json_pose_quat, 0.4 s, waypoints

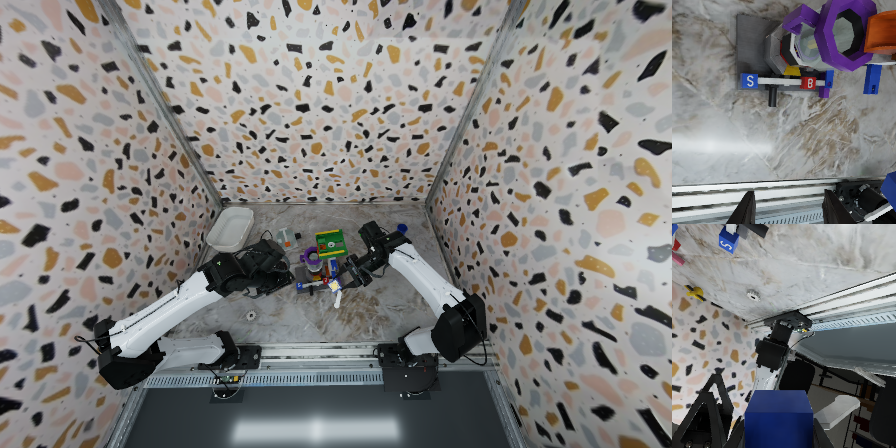R 172 -72 226, -24 75 -62, -78 -53 -33, 36. L 175 100 237, 33 -34 -88, 24 -87 43, 42. Camera -138 -48 898, 64 -2 -77, -1 -100 1
{"right": {"position": [0.172, -0.072, 0.226], "rotation": [0.327, -0.826, 0.359, 0.288], "gripper": 0.036}, "left": {"position": [0.175, 0.100, 0.237], "rotation": [0.199, 0.957, 0.154, 0.143], "gripper": 0.042}}

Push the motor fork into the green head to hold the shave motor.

{"right": {"position": [0.203, -0.104, 0.274], "rotation": [0.425, -0.877, 0.165, 0.150], "gripper": 0.000}, "left": {"position": [0.239, 0.205, 0.147], "rotation": [0.212, 0.935, 0.002, 0.284], "gripper": 0.037}}
